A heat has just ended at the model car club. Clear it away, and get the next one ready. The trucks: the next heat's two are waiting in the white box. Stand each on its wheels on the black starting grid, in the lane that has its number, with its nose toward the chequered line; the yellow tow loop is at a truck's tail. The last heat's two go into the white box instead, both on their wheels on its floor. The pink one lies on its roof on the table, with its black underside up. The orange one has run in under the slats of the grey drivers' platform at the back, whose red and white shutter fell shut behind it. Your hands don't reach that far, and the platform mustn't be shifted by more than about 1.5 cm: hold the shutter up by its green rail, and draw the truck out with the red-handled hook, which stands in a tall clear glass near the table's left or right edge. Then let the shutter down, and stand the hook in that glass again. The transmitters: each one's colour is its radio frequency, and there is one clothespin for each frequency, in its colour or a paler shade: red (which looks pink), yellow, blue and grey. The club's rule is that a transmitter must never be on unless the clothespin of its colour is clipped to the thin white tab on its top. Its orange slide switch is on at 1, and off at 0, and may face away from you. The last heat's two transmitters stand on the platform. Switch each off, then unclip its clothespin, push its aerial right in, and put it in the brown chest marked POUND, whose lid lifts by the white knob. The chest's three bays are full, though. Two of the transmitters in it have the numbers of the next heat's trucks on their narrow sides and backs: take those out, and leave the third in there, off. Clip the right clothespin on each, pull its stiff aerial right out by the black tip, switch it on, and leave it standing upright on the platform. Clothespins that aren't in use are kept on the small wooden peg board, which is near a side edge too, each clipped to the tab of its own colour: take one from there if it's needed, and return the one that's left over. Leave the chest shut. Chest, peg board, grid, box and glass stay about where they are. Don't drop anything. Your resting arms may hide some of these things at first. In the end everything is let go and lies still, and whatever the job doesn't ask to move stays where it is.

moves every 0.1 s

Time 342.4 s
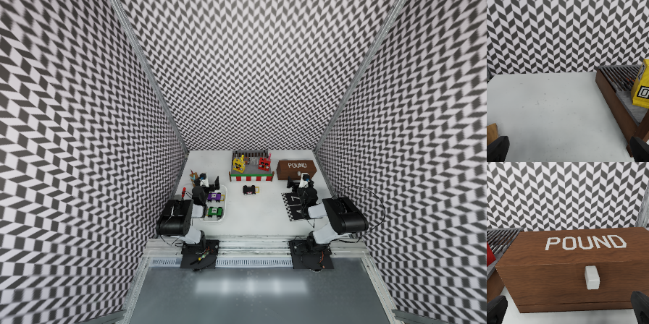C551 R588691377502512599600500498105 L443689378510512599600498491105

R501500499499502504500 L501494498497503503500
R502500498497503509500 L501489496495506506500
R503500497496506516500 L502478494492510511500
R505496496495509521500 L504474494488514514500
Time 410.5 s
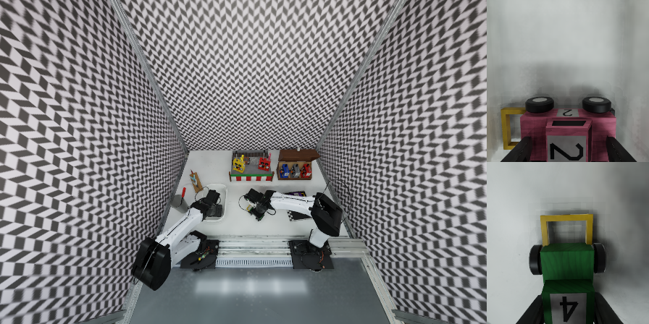C551 R521715327489599510565500576038 L453714330501594534600500498064

R500462501 L501502498
R502451504502508503490 L501485498
R506444507504514506490 L501468498
R513448507505520507490 L501454497
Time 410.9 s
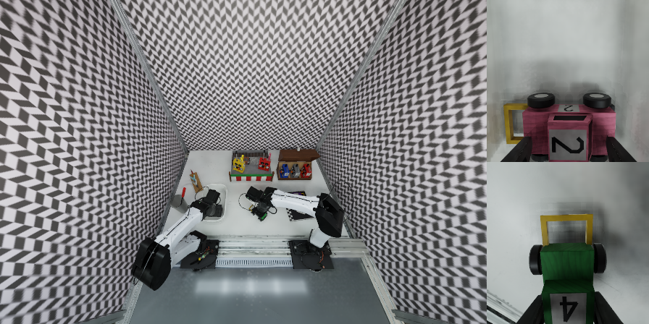C551 R524708325494600507570500572038 L453711329500595533600500498064

R515453508506522507490 L501444500
R513464509506520506490 L499452496
R515469510506522505490 L498464494498500500500
R518470510506524505490 L499471494498501500500
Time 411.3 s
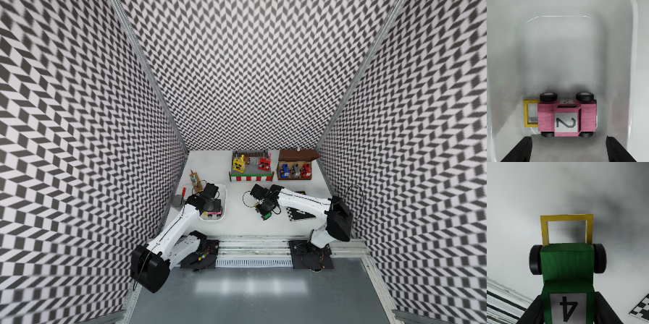C551 R530701325496600508583499556038 L454698331501594535600499498064

R522468510506527505490 L503475504502502499500
R525468510507529505490 L508478514506503498500
R525471508506528504490 L514483527511506497509
R525475507506526503490 L519485538517508496509
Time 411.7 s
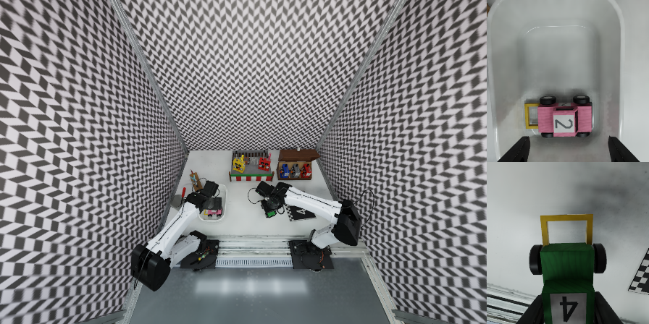C551 R537696326498599511595499532038 L455695335503593538600499496070

R520478506506521503490 L520484539518508495505
R520479506506521503490 L522485542520508495506
R521478506506522503490 L523487544520509495506
R519479507506519503490 L522488540518508495500
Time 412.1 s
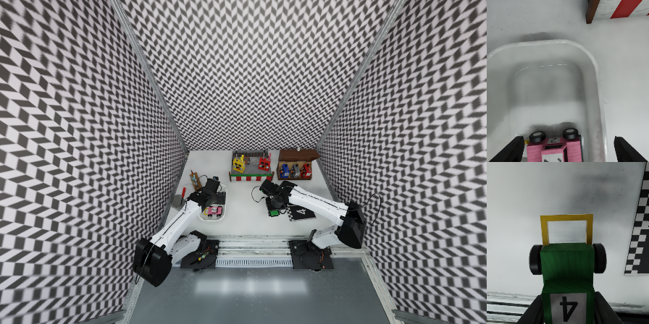C551 R543693327501599511599498512038 L460694345509585551599497488078

R521479507507520503490 L523486543520509494506
R522480507507521503490 L524483546522509494506
R520481507507519503490 L522483542521508494500
R521483506507520503490 L523482545522509494506
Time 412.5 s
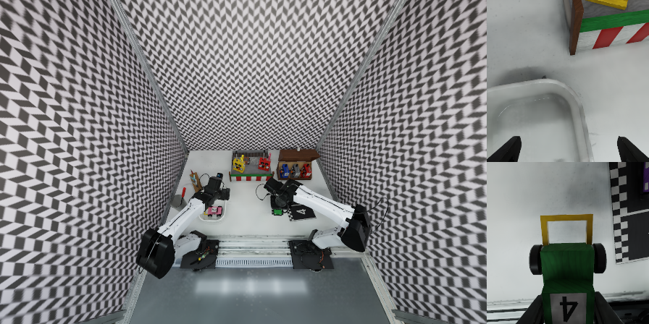C551 R548691327503599511600498493038 L466695356517577562598495480085

R522484506507520502490 L524479548524509493506
R520485506507518502490 L522479544522508494500
R521486506507519502490 L523478545523509494506
R522487506507521502490 L525474548525509493506
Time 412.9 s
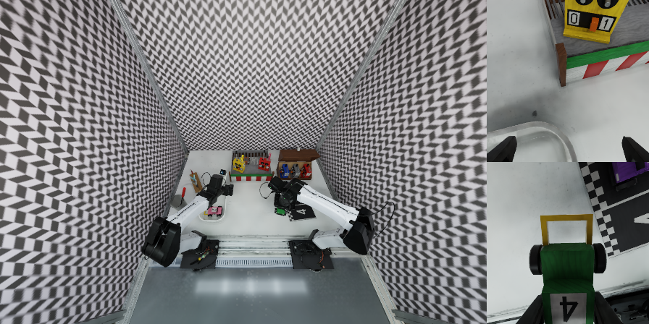C551 R554690327506599511597497474038 L471695367524566571596496472093

R521488506507519501490 L522475543523508493500
R522489506507519501490 L523474544524508493506
R523490506507520501490 L524471546525509493506
R521491506507518501490 L522472543523508493500
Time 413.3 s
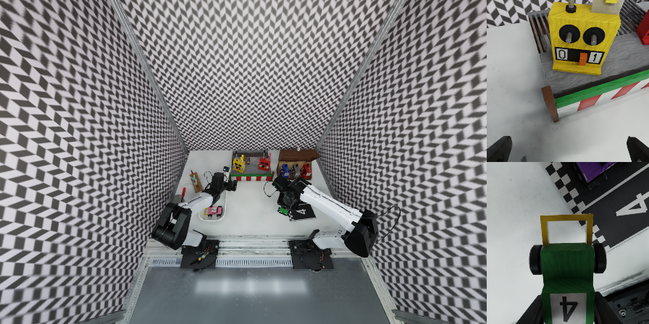C551 R560691328508599509589496455038 L477696378531554578594496465100

R522492506507519501490 L523470544524509493506
R522494506507520501490 L525463548528510492505
R520494505507518501490 L523460546527509492500
R523495506507520501490 L518459534522506494500
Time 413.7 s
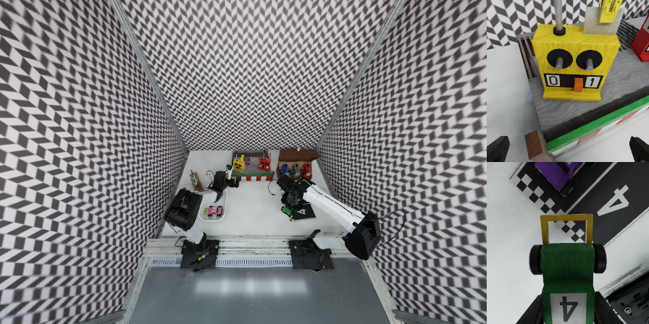C551 R566692327511599507579495439038 L481698388539542582591498458105

R525496506508522500490 L512458522518504495500
R529499506508525500490 L509461515514503496500
R529500507508527500490 L508469512511502496500
R528500508508527500490 L507473510508502497500
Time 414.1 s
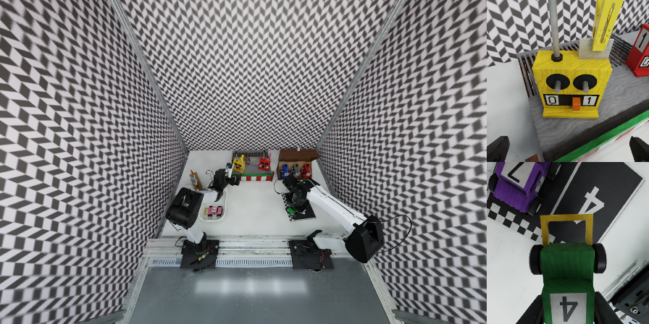C551 R574695327514599503561494421038 L483693390541535584590499457105

R528499510509527500490 L506475510508502497500
R528500509509527499490 L505479508506502498500
R528500509509527499490 L503486504504501499500
R528502509509526498490 L501494502
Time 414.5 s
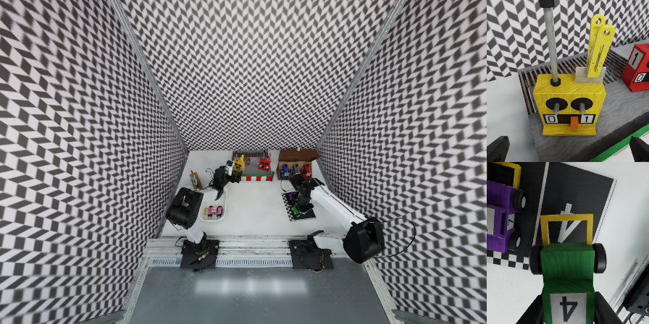C551 R583698327515599498535493407038 L484688393543529586589500455105

R527503509509524498490 L500498500
R521501509508518498490
R514502509508511498490
R509503510508506498490
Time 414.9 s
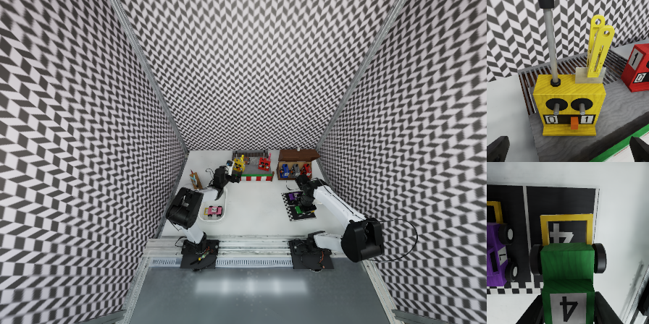C551 R588702327515599497517494402038 L484688393543529586589500455105

R507506508507504498490
R507504509507503498490
R507503509507503498490
R506502510507503498490
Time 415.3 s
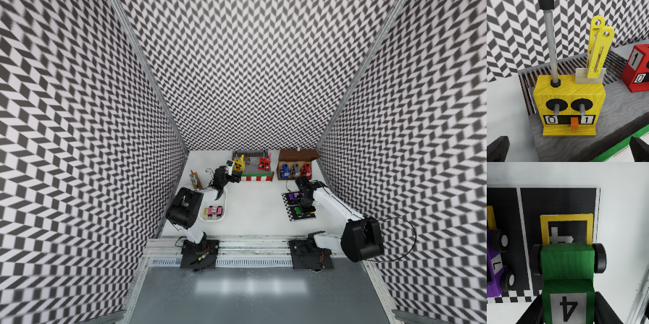C551 R589705327515599497514495401038 L484688393543529586589500455105

R506503509506502497490
R506503509506502497490
R506500508506502497490
R506497508506501497490
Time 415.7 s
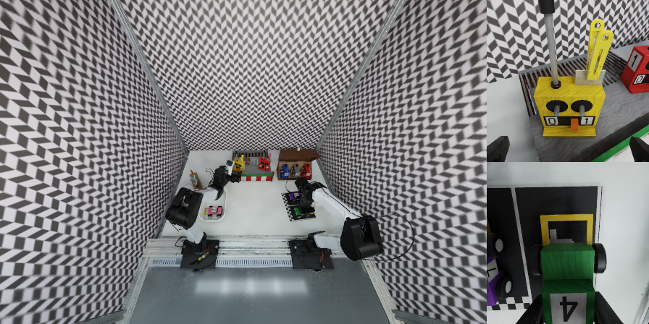C551 R589708327515599497512495401038 L484687393543528586589500455105

R506494509506501497490
R506494508506501497490
R506494508505501497490
R507494507505500497490
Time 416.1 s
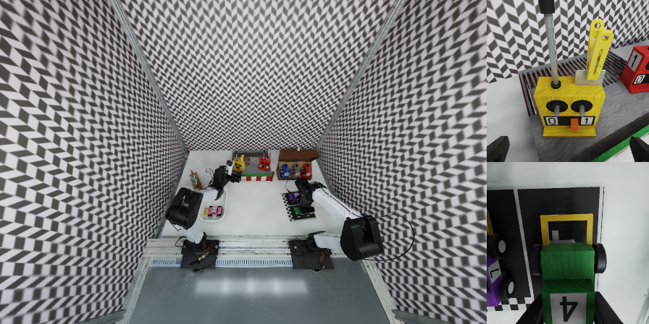C551 R589708328515599498512496401038 L484687393543528586589500455105

R506494506505500498490
R504494505504500499490
R501495504503499499490
R500497503
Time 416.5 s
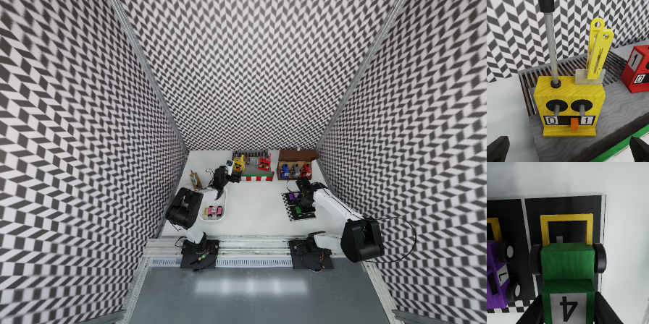C551 R591707329517599501511499401038 L484688393543529586589500455105

R499498502
R499498502
R499498502
R499498502
R499498502
R499498502
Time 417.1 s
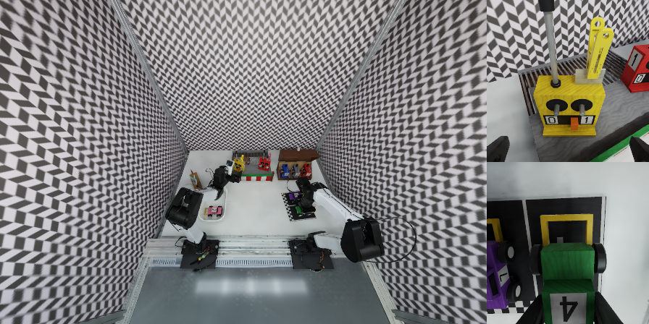C551 R591707329517598501511499401038 L484688393543529586589500455105

R499498502
hold
hold
hold
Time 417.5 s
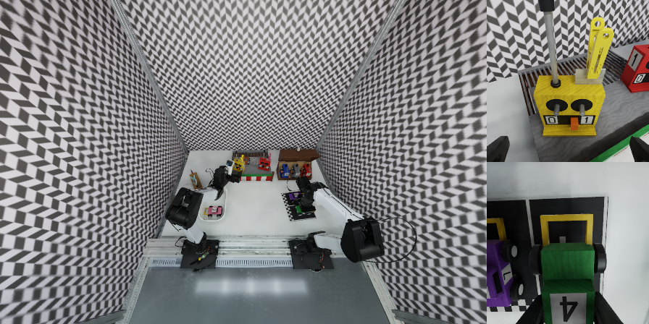C551 R591706329517598502511500401038 L484688393543529586589500455105

hold
R499503499 L502501505
R499506499500500501490 L505501510
R499510499500500502490 L509504520500499500500
R498515498499500503490 L513511527
R498519496498499503490 L513518529497498500500
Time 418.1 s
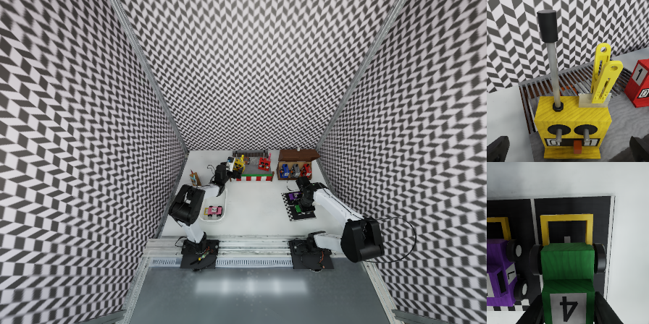C551 R590707331517599504512502401038 L486685400543526587590501456105

R497522494497499504490 L514519527497498500500
R498521495497500504490 L513515523497498500500
R498521495497500503490 L512513521497498500500
R498520495497500503490 L508513512496499500500
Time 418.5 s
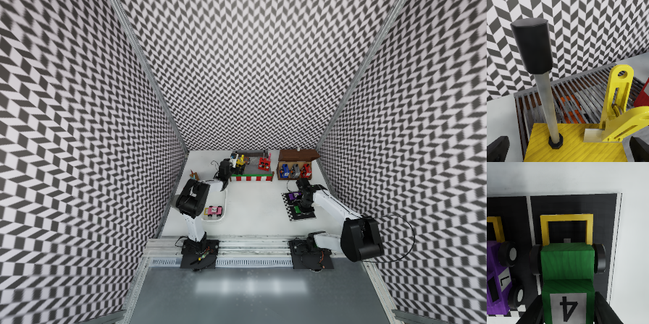C551 R590711331515599505513503401038 L490685408542525587590502456105

R497519494497500502490 L504515505496499500500
R498516494496500502490 L502518500495499500500
R498513494496501502490 L502518499495499500500
R498511494496501502490 L502518499495499500500
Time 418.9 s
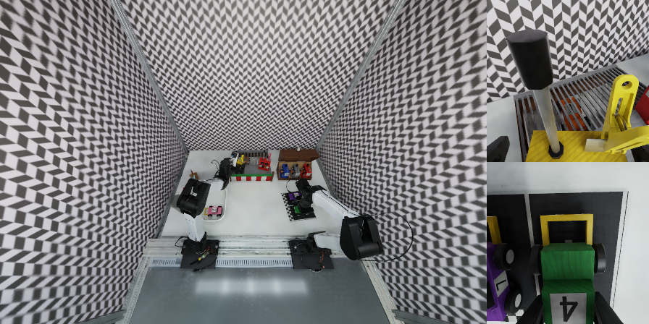C551 R590712331515599505513503401038 L490685408542525587590501457105

R498510493496501502490 L502518500496499500500
R498510493496501502490 L502515500496499500500
R498510492496501502490 L501510500
R499509493497501501527 L501503500499500500460
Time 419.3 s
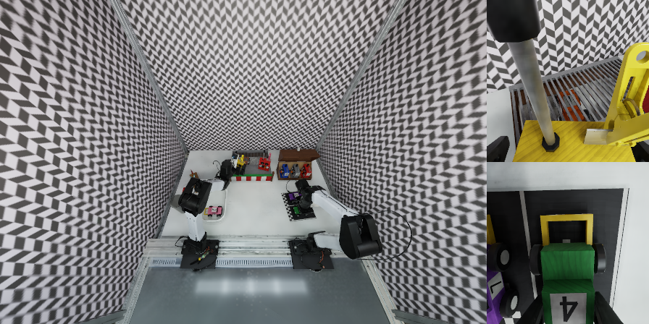C551 R590714330514599504513502401039 L491690408541529587590500457095

R499506495498501501527 L500499500501500500460
R500504496498500501525 L500499500501500500460
R500502497 L500499500501500500460
L500499500501500500460
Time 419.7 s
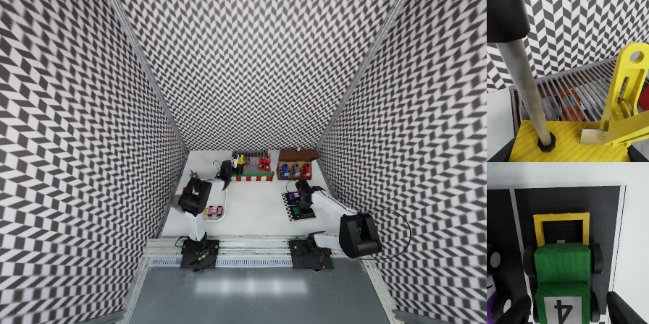C551 R590715329513599502512500401064 L491690408541529587590500457080

L500499500501500500460
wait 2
R500485499
R500470499
R500465500
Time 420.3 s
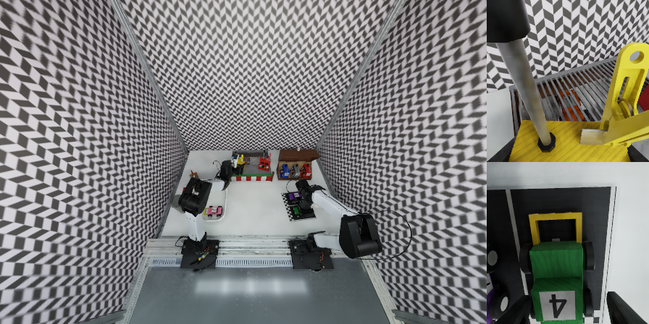C551 R590712329513599500512499401064 L491690408541529587590500457080

R501460505503499499500 L500489500
R503462503502498498500 L500480500
R506469509504495496500 L500470499
R510474517507491494500 L500461499
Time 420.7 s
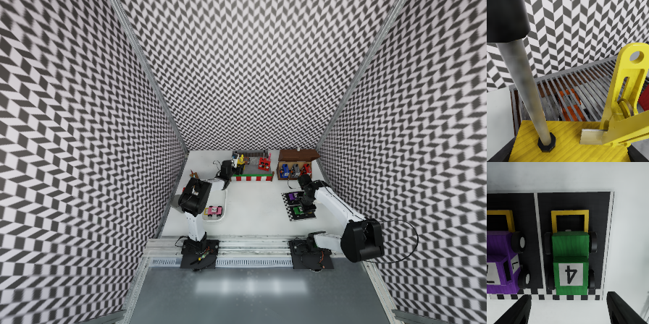C551 R590703331513599503515501401064 L491689408540531586591500458080

R515481527510487490500 L500452499
R519484537514484487500 L500444501503501499490
R520485546517481485500 L500448502505501498490
R521485552519480485500 L500458501505501498490
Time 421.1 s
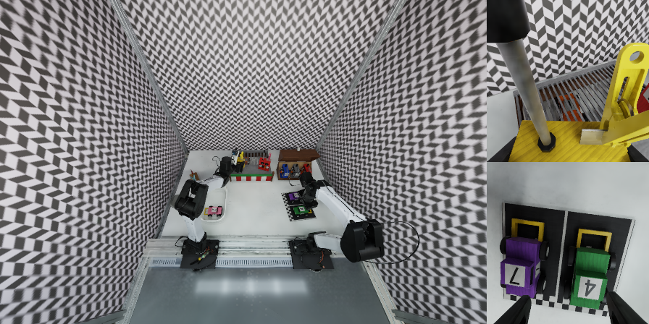C551 R594701338520597514530508405064 L491682408540532586591500458080

R521485554519480484500 L500469499504501498490
R521486555520479484500 L500475499504500498490
R521489553519479483500 L500472500505500498490
R520490552519479483500 L500470501506501498490
